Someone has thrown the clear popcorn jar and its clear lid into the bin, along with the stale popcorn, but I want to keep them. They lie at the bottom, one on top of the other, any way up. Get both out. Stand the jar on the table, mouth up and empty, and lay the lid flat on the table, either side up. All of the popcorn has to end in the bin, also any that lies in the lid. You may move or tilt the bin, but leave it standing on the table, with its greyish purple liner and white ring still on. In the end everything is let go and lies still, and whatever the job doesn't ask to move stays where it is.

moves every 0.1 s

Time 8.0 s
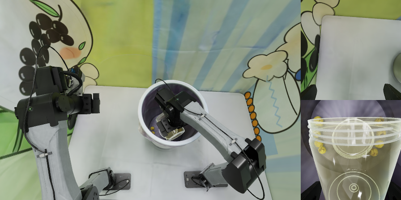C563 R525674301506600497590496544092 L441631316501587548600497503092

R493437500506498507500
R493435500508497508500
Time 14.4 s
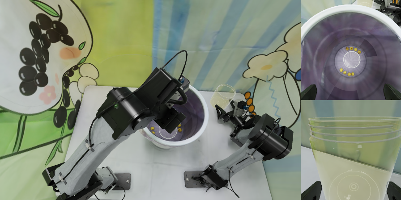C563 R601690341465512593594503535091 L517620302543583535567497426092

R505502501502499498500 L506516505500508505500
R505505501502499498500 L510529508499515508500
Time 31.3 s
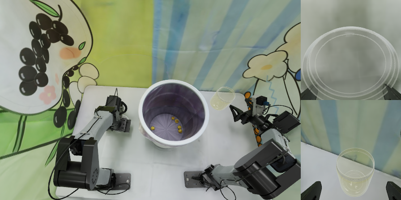C563 R607667330466528590593501536092 L460706312504600504600497492090

L497501498
L497501498
L497501498
L497501498
L497501498
L497501498
L497501498
L497501498
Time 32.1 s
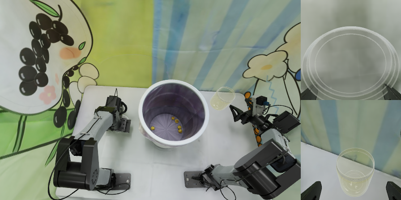C563 R607667330466528590593501536092 L460706312504600505600497493090

L497501498
L498501498
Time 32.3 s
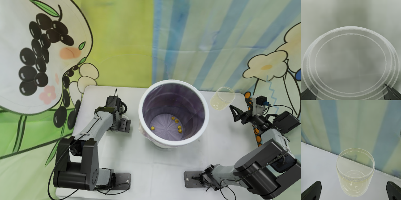C563 R607667330466528590593501536092 L460706312504600505600497493090

L498501498
L498500499
L498500499
hold
L498500499500500501514
hold
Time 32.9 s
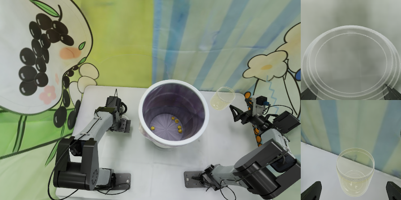C563 R607667330466528590593501536092 L459706311504600505600497494090

hold
hold
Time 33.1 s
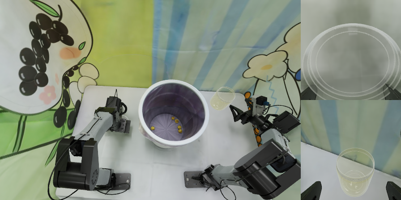C563 R607667330466528590593501536092 L459706311502600505600498494091

hold
hold
L501488497
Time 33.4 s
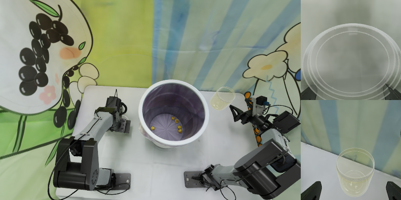C563 R607667330466528590593501536092 L459706311502600504600498494091

L501478493
L500461490503500499500
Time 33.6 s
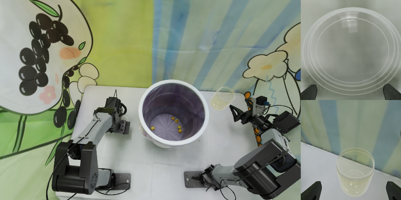C563 R607667330466528590593501536092 L458703307502600502600498494091

L500448493507500499500
L501438496511500498500
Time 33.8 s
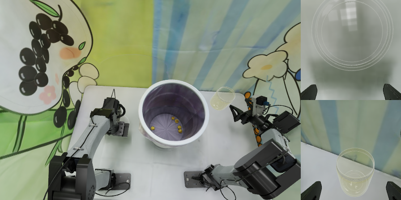C563 R607667330466528590593501536092 L458696303502600502600498494091

L501434498513500498500
L501441498512500498500
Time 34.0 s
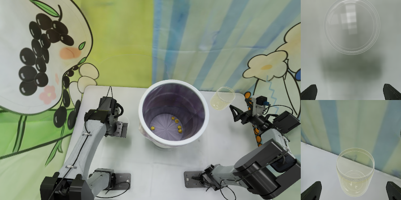C563 R607667330466528590593501536092 L458686301502600508600498494091

L501449499511500498500
L501467503507500498500
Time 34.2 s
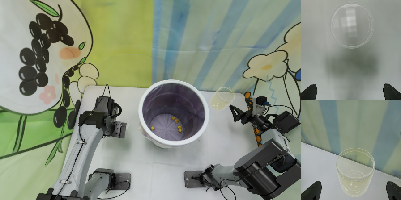C563 R607667330466528590593501536092 L458679300503599512600498494091

L502480506505500499500
L502489506503500499500
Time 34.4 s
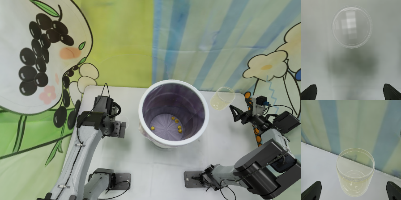C563 R607667330466528590593501536092 L458678300503599513600498493091

L501490505
L501490505
L502490505
L502490506
L501490506
L501490506
L502490505
L502490506
L501490506
L501490505
L502490506
L502491506
L501490506
L501490505
L502490505
L502490506
L502490506
L502490506
L502491505
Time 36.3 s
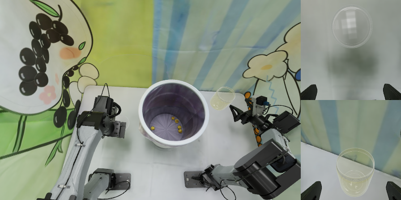C563 R607667330466528590593501536092 L458677300503599513600498493091

L501490506
L501493504
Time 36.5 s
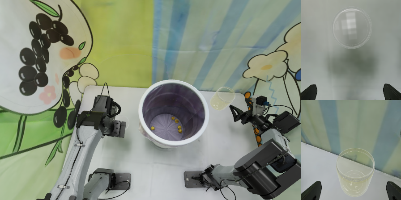C563 R607667330466528590593501536092 L458677301503599514600498493091

L501493504
L501494503
L501494503
L501494503
L501494503
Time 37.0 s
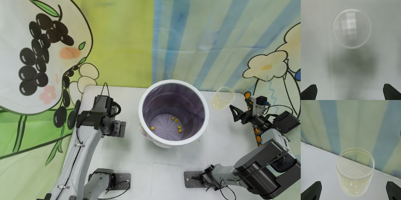C563 R607667330466528590593501536092 L458677301503599514600498493091

L501494503
L501495503
